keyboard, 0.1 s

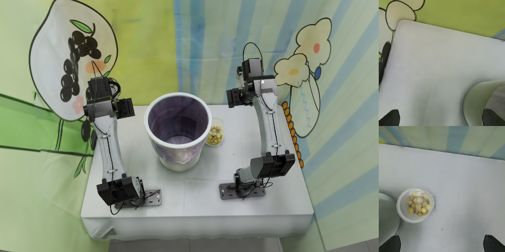R 203 737 624, -6 87 49, 99 -2 15, 82. L -270 740 572, -2 81 59, 98 -10 18, 82. Camera 1052, 0 83 56, 100 0 0

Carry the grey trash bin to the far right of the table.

R> a28 r6 s10 i4 j1 x6 L> d13 r5 s14 i5 q3 l5 x6
